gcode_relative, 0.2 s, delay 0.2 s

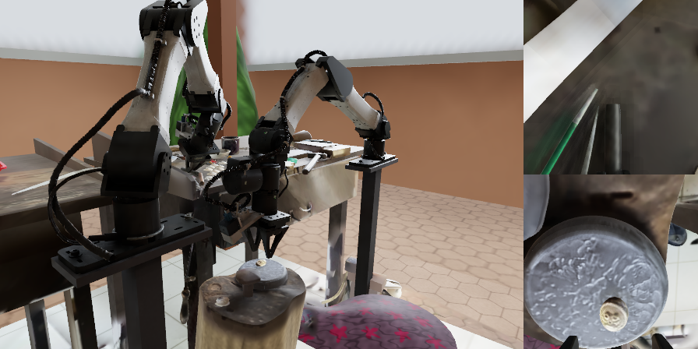R 29 93 58, 1 7 -100, 100 -10 0, 43. L 349 37 188, 58 -5 -81, -11 -99 -2, 9. Camera -448 643 407, 64 -73 -23, -75 -66 0

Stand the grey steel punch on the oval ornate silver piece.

T1 G91 G1 X-0.3 Y0.8 Z2.0 A0.0 B0.0 C0.0 S43.8
T2 G91 G1 X0.0 Y0.0 Z0.0 A0.0 B0.0 C0.0 S0.0
